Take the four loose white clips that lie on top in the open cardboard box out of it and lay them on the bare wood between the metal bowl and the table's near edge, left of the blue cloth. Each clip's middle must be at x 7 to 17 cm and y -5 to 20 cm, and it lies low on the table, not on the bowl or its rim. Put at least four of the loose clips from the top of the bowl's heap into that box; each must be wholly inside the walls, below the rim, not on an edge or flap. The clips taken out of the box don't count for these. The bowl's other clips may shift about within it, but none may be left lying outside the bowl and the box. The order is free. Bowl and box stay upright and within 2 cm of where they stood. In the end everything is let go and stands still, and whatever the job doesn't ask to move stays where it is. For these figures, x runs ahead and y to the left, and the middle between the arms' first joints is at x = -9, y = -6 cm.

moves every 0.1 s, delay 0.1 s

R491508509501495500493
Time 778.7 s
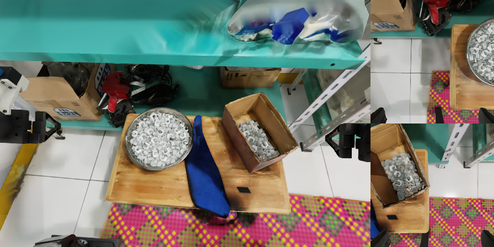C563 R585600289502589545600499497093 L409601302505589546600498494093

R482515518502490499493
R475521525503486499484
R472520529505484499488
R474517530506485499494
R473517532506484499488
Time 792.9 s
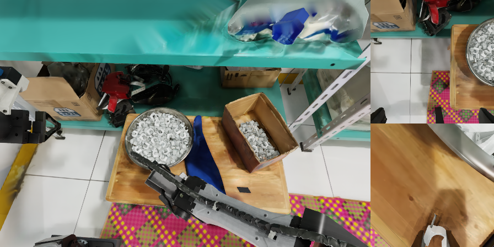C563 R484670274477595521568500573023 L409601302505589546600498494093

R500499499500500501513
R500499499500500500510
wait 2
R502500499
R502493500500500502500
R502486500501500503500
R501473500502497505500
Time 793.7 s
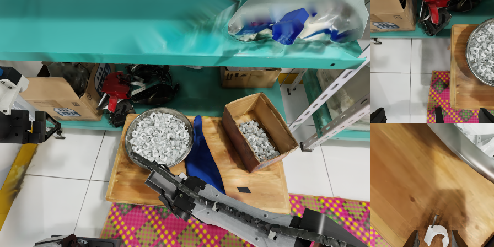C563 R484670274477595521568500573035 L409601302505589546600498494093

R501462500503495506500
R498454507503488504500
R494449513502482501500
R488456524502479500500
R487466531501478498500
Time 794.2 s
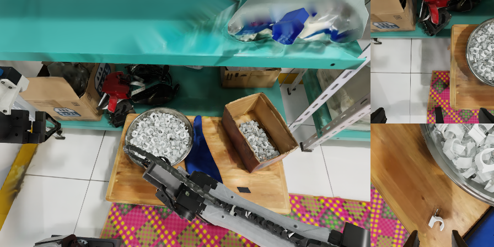C563 R481654277468592523560501580035 L409601302505589546600498494093

R491485527499479495500
R491499525498479493500
R491502524497478494500
R489499525498479496500
R493500517498484497500
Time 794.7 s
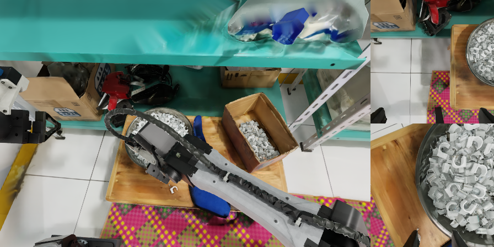C563 R474644291464591520542497591035 L409601302505589546600498494093

R495503512498489498500
R496506509497493498500
R493506513498495499500
R495506515498497500500
R497506513
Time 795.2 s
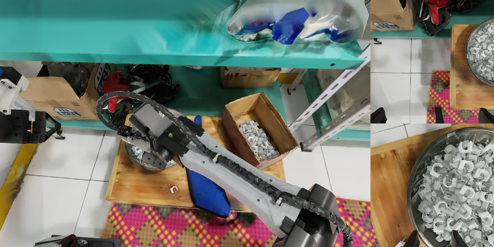C563 R470642297462591518533495594035 L409601302505589546600498494093

R498509510498498500500
R498512508497498499500
R498515506497498499500
R498515507497499499500
R499514507497499499500
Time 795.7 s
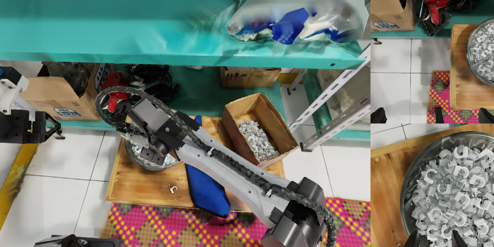C563 R468644300463591517533495594035 L409601302505589546600498494093

R499510507
R499507506
R500506504
R501506503
R501507503
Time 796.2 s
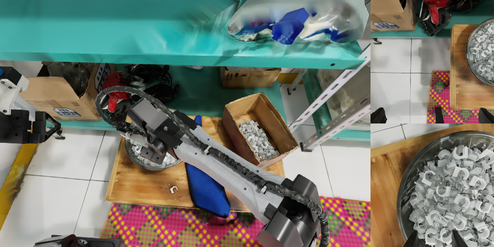C563 R468645301463591517533495594035 L409601302505589546600498494093

R501508503
R501507502
R501505501
hold
hold
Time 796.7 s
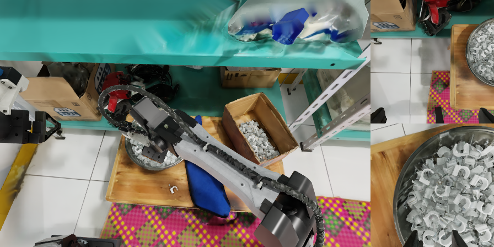C563 R468647302464592515532497595035 L409601302505589546600498494093

hold
hold
hold
R500510499498500498500
R501518499497500497500
R501524498496500496500
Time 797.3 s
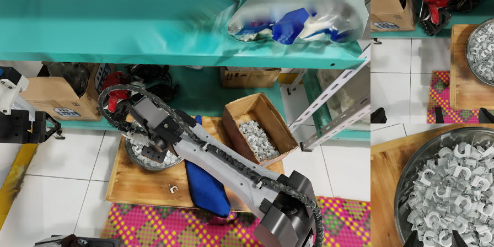C563 R468647302464592514532498595035 L409601302505589546600498494093

R502523497496500496500
R502515497498500497500
R502512498498500498500
R502512498
R502514498498500497500
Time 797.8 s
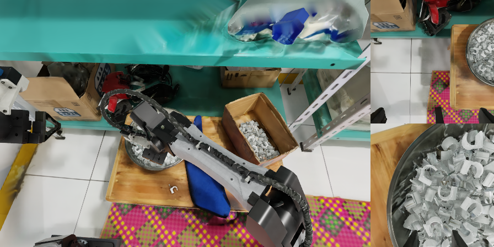C563 R468653302467594511531500595035 L409601302505589546600498494093

R502516498498500497500
R502517498498500497500
R501514498498500497500
R501511498
R501508499
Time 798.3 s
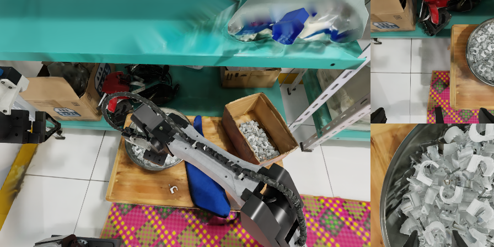C563 R468658302469595509531501595035 L409601302505589546600498494093

R501504499
hold
hold
hold
hold
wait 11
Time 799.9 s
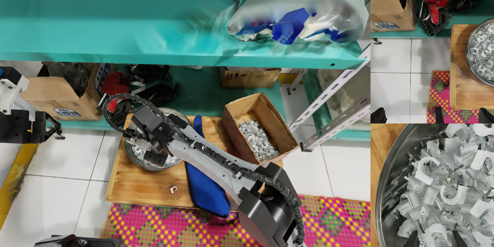C563 R469659301470595508532502595035 L409601302505589546600498494093

hold
R500499500500500500477
R499499500500500500477
R499500500500500500488
R500499500500500500489
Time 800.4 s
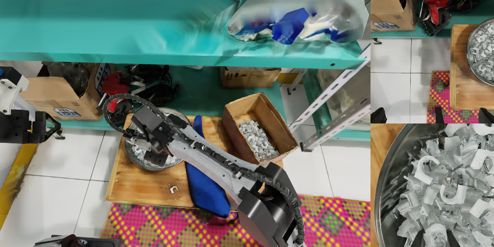C563 R469659301471595508532501595024 L409601302505589546600498494093

R500499500500500500489
R500499500500500500489
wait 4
R500491500501500502490
R499484501502500503490
R500468501504502504490
R500453501506504506490
R514448504508508507490
R526445508510511508490
R535452509510513507490
R540464515510515507490
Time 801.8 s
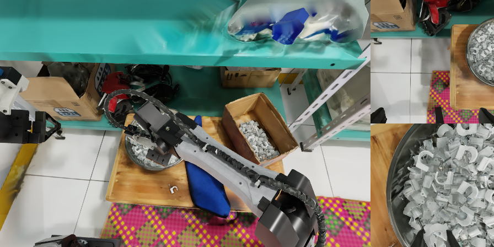C563 R475648301469594516538497593024 L409601302505589546600498494093

R541474518510515507490
R541477517509515506490
R527477515509511506490
R526474515510511507490
R530474514510511508490
